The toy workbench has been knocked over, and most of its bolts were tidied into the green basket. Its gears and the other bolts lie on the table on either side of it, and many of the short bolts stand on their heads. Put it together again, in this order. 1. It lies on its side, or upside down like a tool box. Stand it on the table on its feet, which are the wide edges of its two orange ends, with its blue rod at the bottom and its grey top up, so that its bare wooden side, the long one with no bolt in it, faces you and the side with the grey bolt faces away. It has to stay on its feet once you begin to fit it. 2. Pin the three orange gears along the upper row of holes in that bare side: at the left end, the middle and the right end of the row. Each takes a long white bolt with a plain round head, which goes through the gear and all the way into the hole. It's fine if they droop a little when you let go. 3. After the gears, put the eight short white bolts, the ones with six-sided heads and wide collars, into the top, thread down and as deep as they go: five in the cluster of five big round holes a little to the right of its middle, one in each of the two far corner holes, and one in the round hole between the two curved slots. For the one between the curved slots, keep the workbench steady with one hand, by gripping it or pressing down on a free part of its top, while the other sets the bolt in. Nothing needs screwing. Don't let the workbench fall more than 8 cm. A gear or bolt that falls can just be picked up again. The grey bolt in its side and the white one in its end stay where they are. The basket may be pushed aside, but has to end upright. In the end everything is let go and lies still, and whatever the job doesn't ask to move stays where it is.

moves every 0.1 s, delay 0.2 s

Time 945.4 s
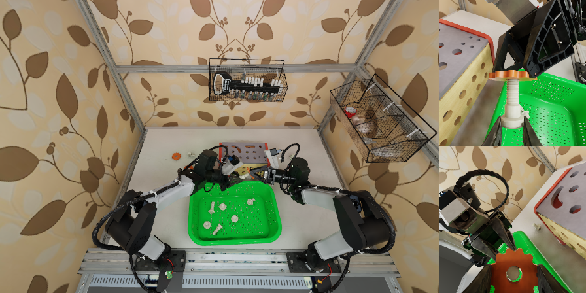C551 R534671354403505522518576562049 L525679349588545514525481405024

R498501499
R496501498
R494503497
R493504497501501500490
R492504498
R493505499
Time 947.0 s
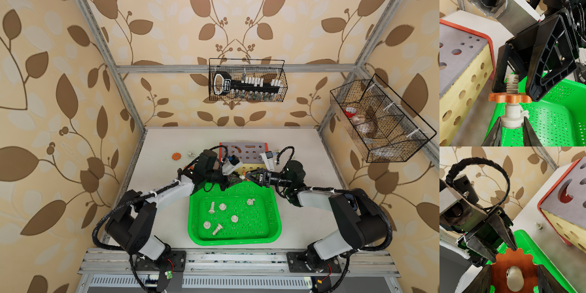C551 R529674352402505521518576563049 L525679348588545514525481405024

R501500501501501499520
R501500501501501499518
R501498501 L501501497
R500496501 L502502495
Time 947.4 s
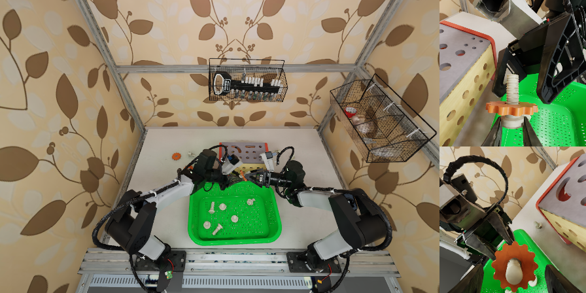C551 R530674352403506522518577562067 L525678350588544516526482405024

R500496501 L502502495
R500495501 L501502496
R500495500 L500502497
R515492501503500500500 L500502497
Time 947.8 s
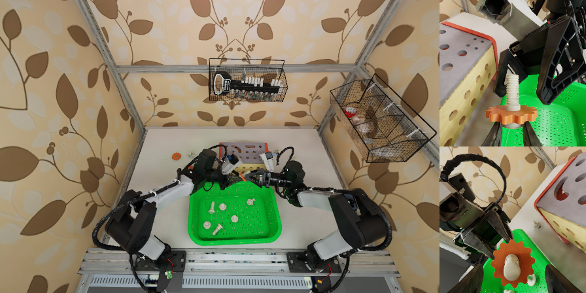C551 R530675352403507522519576562068 L525678350588544516526482405024

R529488502504501499500 L500501497
R541486502505501499500 L500502497
R531491498503499499500 L500501497
R513497497508497496500 L500502496495497502490
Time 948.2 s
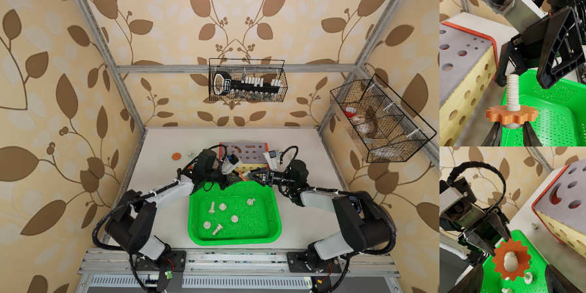C551 R535673353403506525522574564068 L525678350588544516526482405024

R500501499513498492500 L499503496491494503490
R498498504519499489500 L497503498488490504490
R498493509524501488500 L495502500487487505490
R499492513525502487500 L494501503487486506490
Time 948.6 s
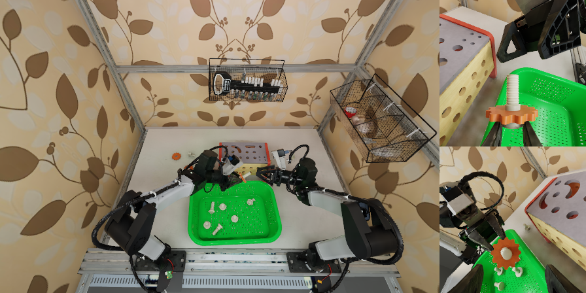C551 R541672354404509528526567569068 L525679348587547515528478407024

R499495513525503485500 L494500504488485506490
R500496514524502484500 L494497506488485505490
R500495514524502483500 L495494507489484505490
R500495514524501483500 L495493507490484505490
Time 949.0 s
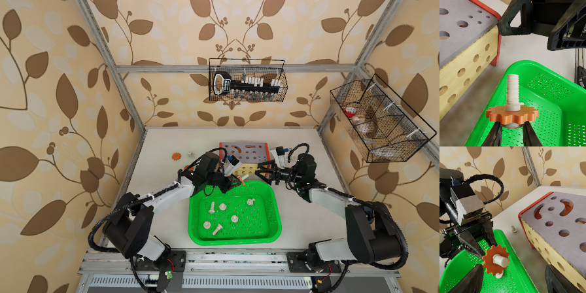C551 R541670357406514532535545582068 L523682347582555518541467415024

R500496512523501482500 L495493507491484505490
R500496512523500482500 L495494507491483505490
R501495512523499481500 L494494507491483505490
R501495513523498481500 L494494507491482505490
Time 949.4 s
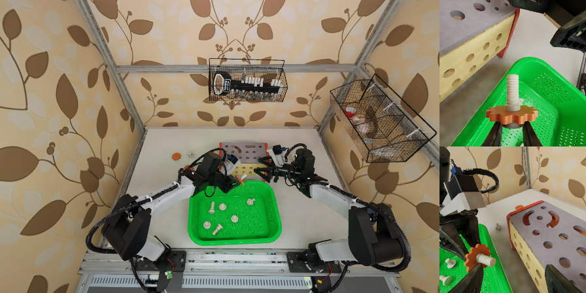C551 R541670362410522538542518589068 L522683346575562522554461425024

R501495512522497481500 L494493507491482505490
R500496512521496480500 L493493507492481505490
R500498512520496480500 L493494507493481505490
R500500512518495479500 L492495507493481505490
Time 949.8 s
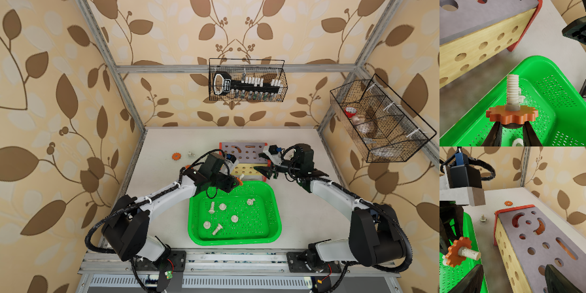C551 R542668366414529542541489591068 L520684346568569525567457439024

R500504512517495479500 L492495507493481505490
R500505512516494478500 L492494508494480505490
R500506512515494478500 L493495508494480505490
R500505512515493478500 L492498507494480505490
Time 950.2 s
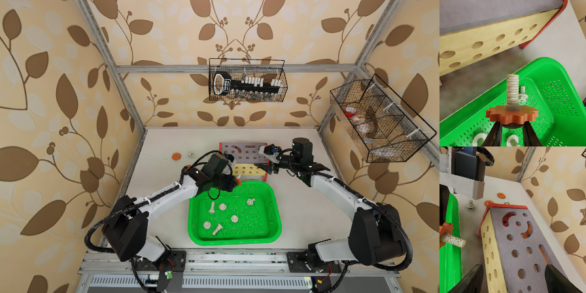C551 R542665369419537546532462587068 L519684346559575530578457454024

R500505512515492478500 L492500507495479506490
R501505511514491478500 L491502507495479506490
R501505511513490477500 L491503507495479506490
R500505511513490477500 L491504508496478506490
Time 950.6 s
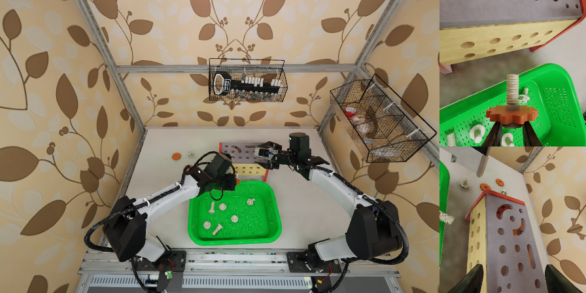C551 R542665373425545548516442580068 L517684346550579535586458470024

R500505510512489477500 L490505508496478507490
R500506509511488477500 L491509512496479507490
R501506510511488478500 L491510516497480507490
R501509509510488478500 L491514525499485506490
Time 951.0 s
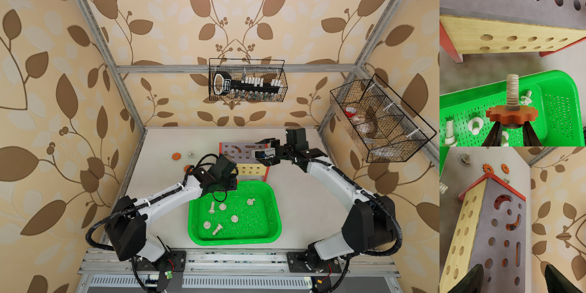C551 R542664376431554548494429570068 L516684346541582539591461488024

R501513508509487478500 L492516530500489505490
R500524505505491484500 L495512525500493503490
R500531502502494490500 L497504521502495502490
R500531500499497495500 L501498515503497500490
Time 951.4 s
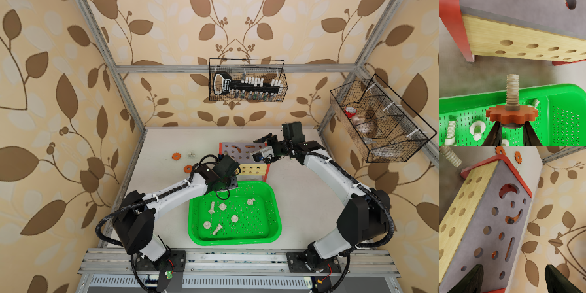C551 R543665380438562548470425558068 L514689350532586540594465500024

R500530498496499497500 L501498513503498501490
R500523499495500498500 L500499512503498501490
R500521498494501498500 L500499512502498501490
R500520497494501498500 L500499510502498501490
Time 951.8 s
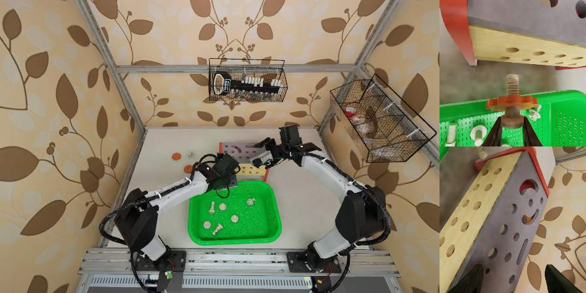C551 R544672379441566546463427557068 L514689351531586541594465501024

R500522496493501498500 L500499507
R500523495492501498500 L500499503
R500523494492500498500
R501526493491501498500
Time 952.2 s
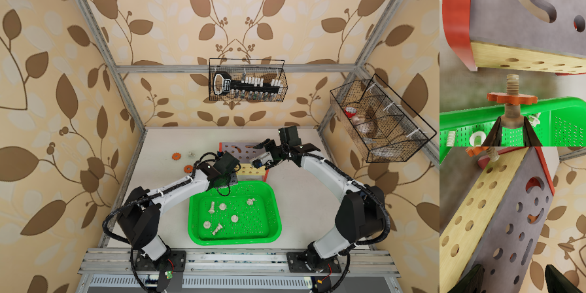C551 R544673379442567546462428558068 L514689354530585543594466503024

R501527493490501498500
R501527493490501498500
R501527493490501498500
R501527493490501498500
R501527493490501498500
R501527493490501498500
R501527493490501498500
R501527493490501498500
R501526493490501498500
R501527493490501498500 L499502503
R501526493490501498500 L499502506
R501527493490501498500 L499502508
R501527493490501498500 L501501508
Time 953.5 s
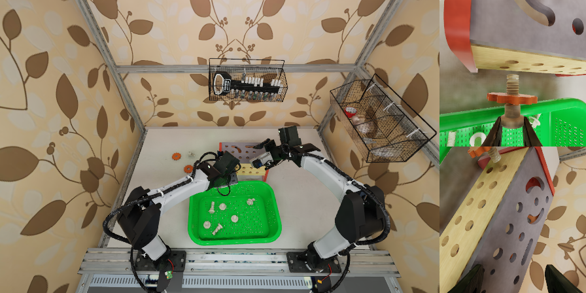C551 R544673379442567546462428558068 L514689355529585543594466503024

R501526493490501498500 L502500507
R501527493490501498500 L503500506
R501527493490501498500 L503500506
R501527493490501498500 L503500504
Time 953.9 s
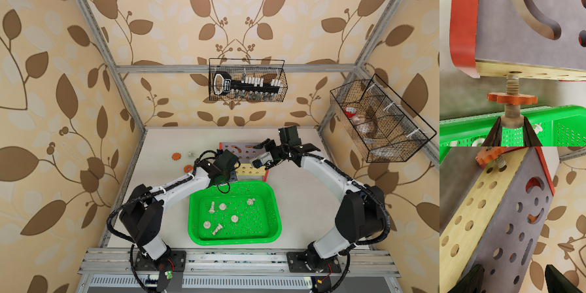C551 R544673379442567546462428558068 L513690357528585544594467503024

R501527493490501498500 L503500502
R501527493490501498500 L502500502
R501527492490501498500 L502500502
R501527492490501498500
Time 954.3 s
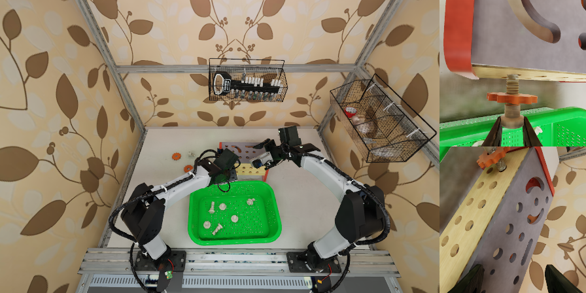C551 R544673379442567546462428558068 L513690358529586543594467503024

R501527492490501498500
R501527492490501498500
R501527492490501498500
R501527492490501498500
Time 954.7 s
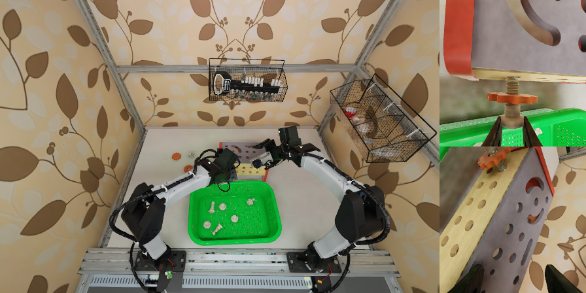C551 R544673379442567546462428557068 L513690359529585543594467503024

R501527492490501498500
R501527492490501498500
R501527492490501498500
R501527492490501498500
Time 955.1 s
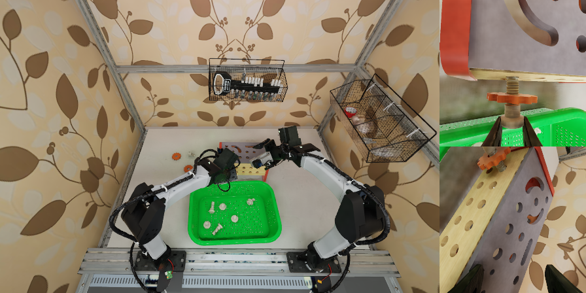C551 R544673379442567546462428557068 L514690359530585543594466503024

R501527492490501498500 L500499502
R501527492490501498500 L500499505
R502527492490501498500 L500500508
R502527492490501498500 L499501509501500501490
R502527492490501498500 L499501508
R501527492490501497500 L500501508
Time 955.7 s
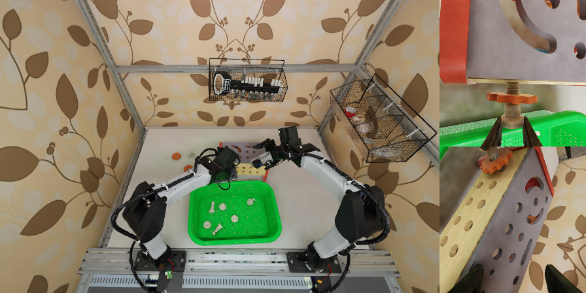C551 R544673379442567546462427557068 L514690361530585543594466503024

R501527492490501497500 L500500509
R502527492490501497500 L500500508
R502527492490501497500 L500501508
R502527492490501497500 L500501508
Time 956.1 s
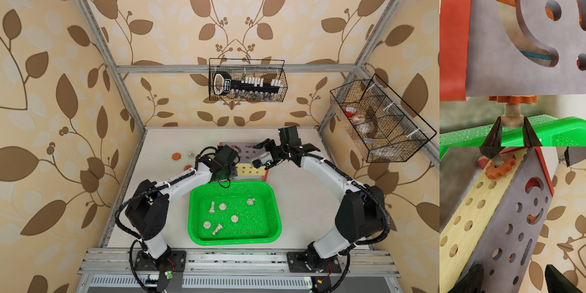C551 R544673379442567546462427557068 L514690363529585544594466503024

R502527492490501498500 L501501509
R502527492490501497500 L501500509501501500490
R502527492490501497500 L501500509
R502527492490501497500 L500500508
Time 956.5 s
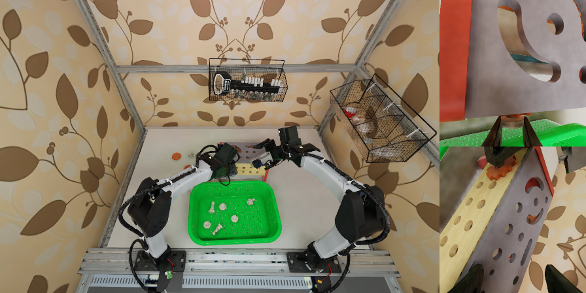C551 R544673379442567546462427557068 L514691366529585544594466503024

R502527492490501498500 L500500505
R502527492489501498500 L499500504
R502526491489501497500 L499499504
R502526491489501497500 L499499503
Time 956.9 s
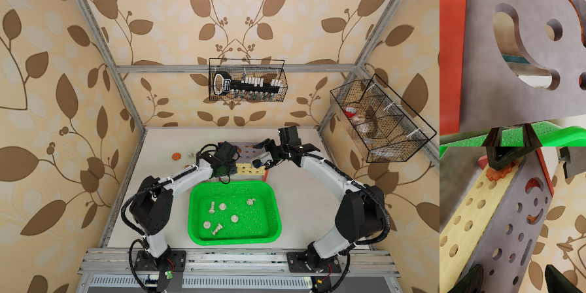C551 R544673379442567546462427557068 L514691367530585543594466502024

R502526491489501497500 L499499503
R502526492490501498500 L499499503
R502526492490501498500 L500499503
R502526492490501497500 L499499503
R502527491489501497500 L500499503
R502527491489501497500 L500499502
R502526491489501497500 L500499502
R502526491489501497500
R502526491489501497500
R502526491490501497500
R502526491490501497500
R502526491489501497500
R502526491489501497478 L500500501501500500517
R502526491489501497478 L500500500500500500517
R499508496495500500488 L500500499500500500515
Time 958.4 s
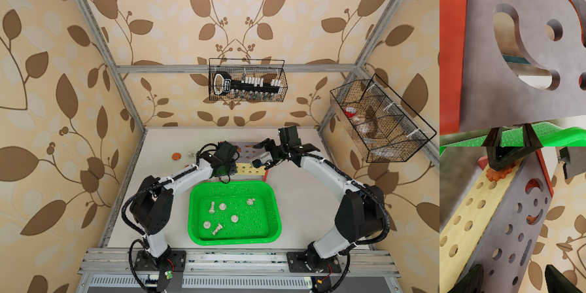C551 R544674379442567546462427557062 L514691368530585543594466502024

R496490501500500502500
R494477504503499504500 L500501498
R491469500499503505500 L498498484
R487461496495506507500 L496494469
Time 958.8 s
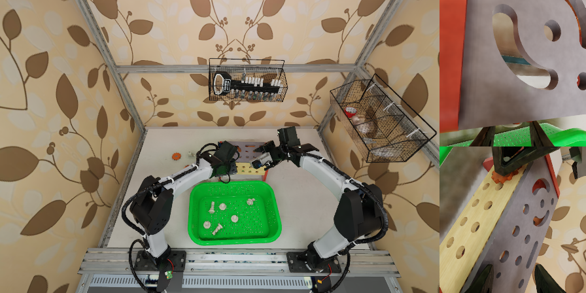C551 R544675379442569544461429559046 L514691368530585544594466501039

R488464497496506506500 L496494469
R488477493492510507500 L483487468500498502500
R489491489487514507500 L470480474502495503500
R490492491489512507500 L470487476500495504500
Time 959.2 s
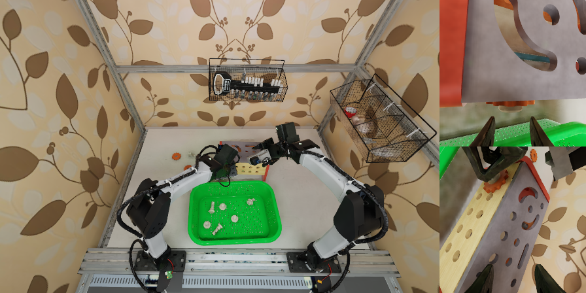C551 R541670377442569543465431563046 L514690365530584546594466501039

R489493489488514507500 L461493481499494506500
R488494488487517507500 L455500487499494508500
R485497485485520508500 L448513495497494510500
R484498483484521508500 L448518501497495511500
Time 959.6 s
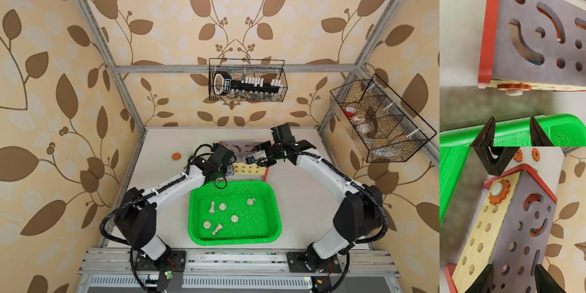C551 R538672373444573539474440576046 L508682363527580553594466503039

R491495489488517507500 L464516499497498509500
R491494490489518507500 L468518500497500508500
R490495489488520507500 L469518504498500507500
R490493490491516506500 L475516501498500506500
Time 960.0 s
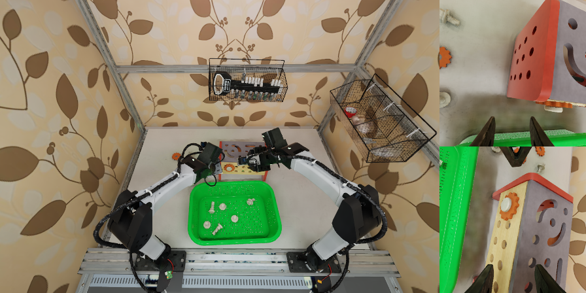C551 R533675368448578535489453587046 L494685367517582555596473511039

R489494488490518506500 L473519505498500506500
R489496488490520506500 L473522507498500506500
R491495491492517506500 L478522503497501505500
R489496489491518506500 L474525505496500506500
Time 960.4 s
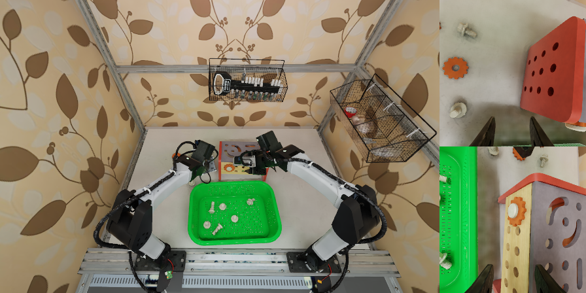C551 R530678364452581533503463593046 L486686372512581558596477513039

R488496489490521506500 L474525507496500506500
R489494491493517506500 L479522503496501505500
R487497489492519506500 L475524505496500506500
R488500489491522505500 L474524506497500506500
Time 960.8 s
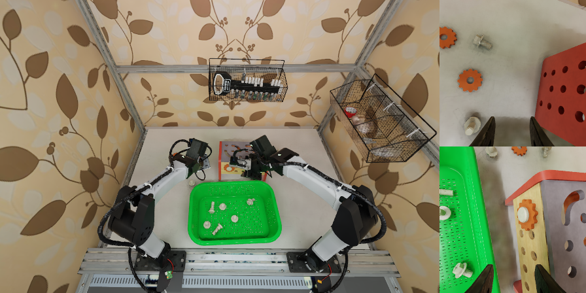C551 R527680359456584532518473595046 L477690378506580560597481516039

R489498492493518505500 L480522503497500505500
R487500490492520505500 L476524505497500505500
R487503490491523505500 L474524507497500505500
R488503492493519504500 L479522504497500504500
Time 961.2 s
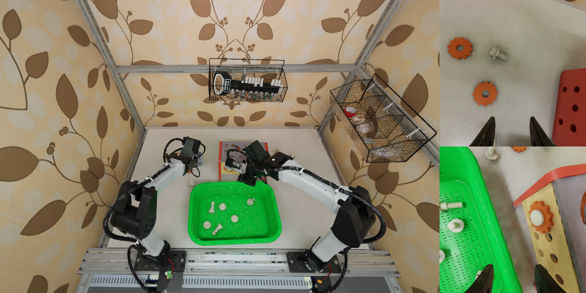C551 R523682355459586531533482593046 L469693384501579561597485519039

R486504490493521504500 L476523506496500505500
R486505490492524505500 L477523508497500505500
R488502492494520505500 L483520504497501504500
R487503490494521505500 L477519508498499504500
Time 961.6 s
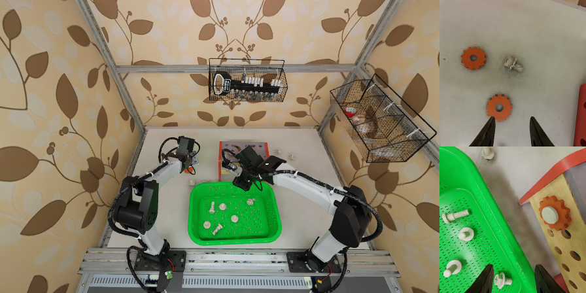C551 R519685350464588531548489587046 L461697389495579561597489522039

R486504489494524505500 L476516512499499505500
R488502492496520505500 L482514509499500504500
R486504490495522505500 L479514512499499504500
R485504490496525505500 L477512515500499504500
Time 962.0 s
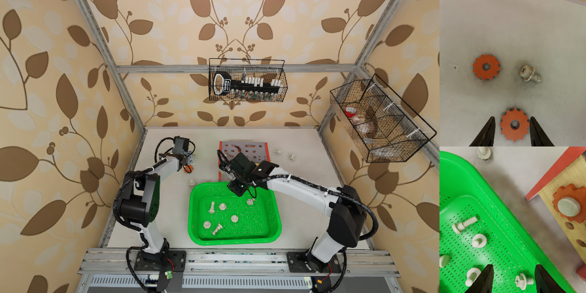C551 R515688345469590531563496578046 L453703394490579561597493525039

R487502493497520505500 L482508513500500503500
R484502491497522506500 L478511514500499504500
R483501491498525507500 L477512515500499504500
R486499495499521506500 L483510512500500503500
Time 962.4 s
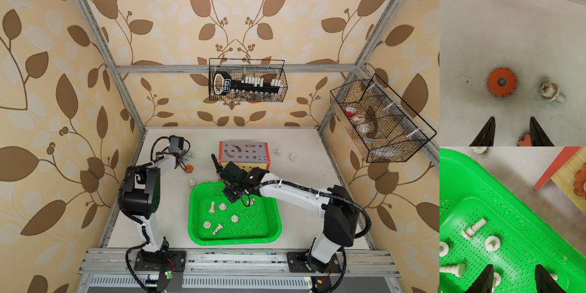C551 R512692340474592530575500566046 L445706399485578561596496528039

R482500491499522507500 L491508505
R481499491500526508500 L501504498
R477501488501530509500 L505501497
R474502485501531510500 L505502496
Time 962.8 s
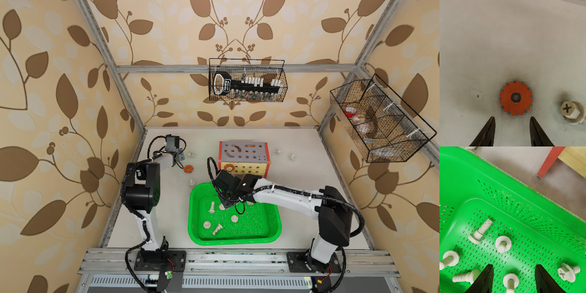C551 R509696335479592532586502551046 L438709403481576562595499531039

R474501487502532511500 L505502496
R475499489503533512500 L505503496
R475498491505532513500 L504502496
R478497492505529512500 L503502496
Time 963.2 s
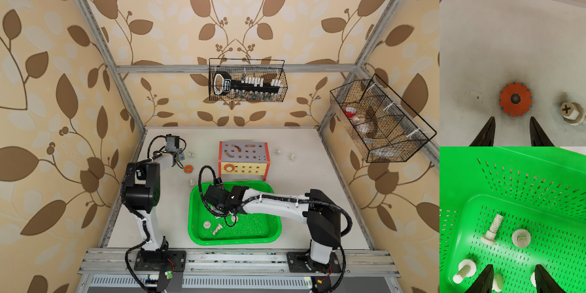C551 R503702327485592535596505528046 L438708404481576562595499530039

R481495495505526512500 L503502496
R485491501505519510500 L503502496
R487490503505516509500 L503502496
R487490503505514508500 L502501497
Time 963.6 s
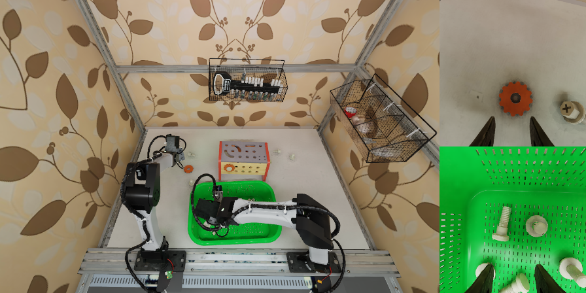C551 R498705321488591540599510506046 L439709403481576562596500530039

R486491501504512508500 L501500498
R487492499504511507500
R488492500504511507500
R487492500504511507500
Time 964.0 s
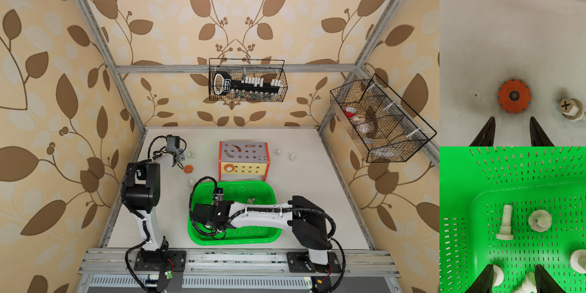C551 R496706320489590543599514495046 L439709403482577561596499529039

R487492501504510507500
R489491503504508506500
R491489505504505505500
R492488506504504505500
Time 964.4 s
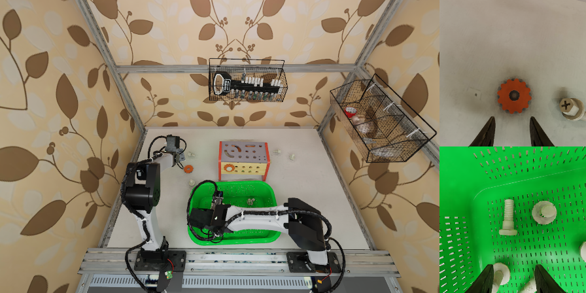C551 R494707318490589545598517488046 L439709403482577561596499529039

R492488506504503504500
R492488506504503504500
R492488505503502504500
R493490504503502503500
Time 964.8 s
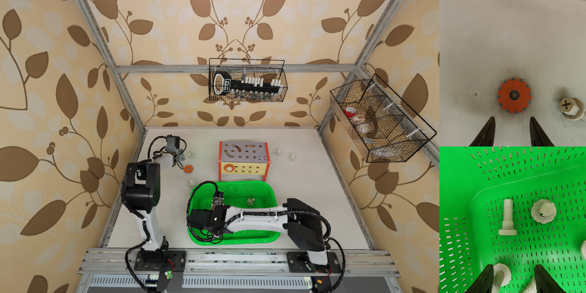C551 R494707318490588546597518486046 L439709403482577561596500529039

R496494502
R499497501
hold
hold
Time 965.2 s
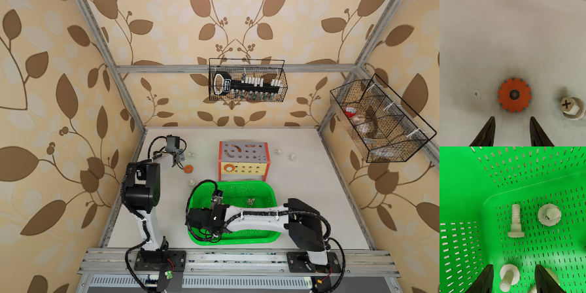C551 R492705319488587548596522484046 L439709402482577561596499529039

hold
hold
R501509506 L499507506500500501533
R501516512 L498513511500500501533
R502521515 L497517514500500501517
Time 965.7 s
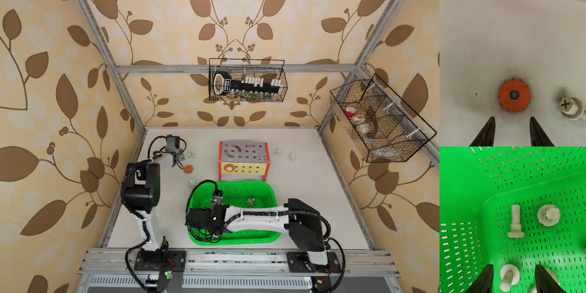C551 R492704319488587549596522484046 L439709402482577561596499529047

R503521514 L497518516
R502519511 L498519517
R499516508 L497515518
R499515507 L497512519
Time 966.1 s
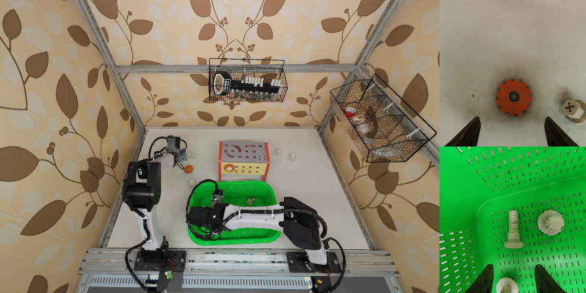C551 R492709323490587549596521483046 L439712403482578560596500529072

R500515507 L496512519
R501515506 L496513518
R500514506 L495514516
R501514505 L495514516
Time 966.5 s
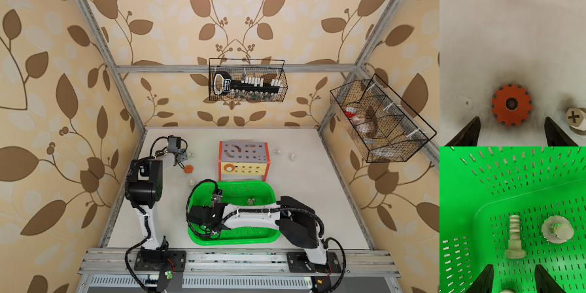C551 R492712325489586550596522484046 L439714406482578561596500528072

R501513504 L496512514
R502510503 L497510513
R502508501 L497508511
R502507501 L497508510
